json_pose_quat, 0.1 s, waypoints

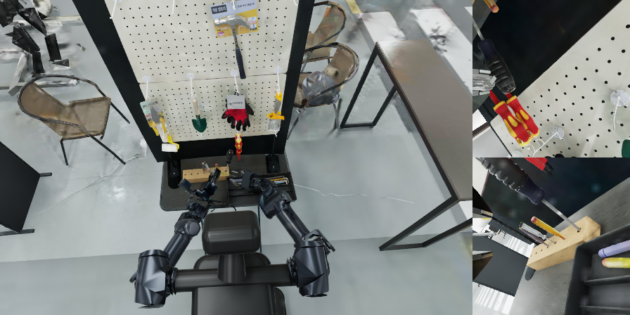R 541 -25 206, 53 73 -43, -82 32 -47, 36. L 542 61 254, 90 -43 -3, -25 -57 79, 15. Camera -159 -25 1448, 55 -1 -84, -6 -100 -3
{"right": {"position": [0.541, -0.025, 0.206], "rotation": [0.525, -0.574, 0.619, 0.104], "gripper": 0.036}, "left": {"position": [0.542, 0.061, 0.254], "rotation": [0.437, 0.698, 0.162, 0.544], "gripper": 0.015}}

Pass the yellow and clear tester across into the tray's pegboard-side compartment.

{"right": {"position": [0.541, -0.024, 0.206], "rotation": [0.525, -0.574, 0.620, 0.104]}, "left": {"position": [0.540, 0.059, 0.256], "rotation": [0.436, 0.698, 0.162, 0.545], "gripper": 0.000}}
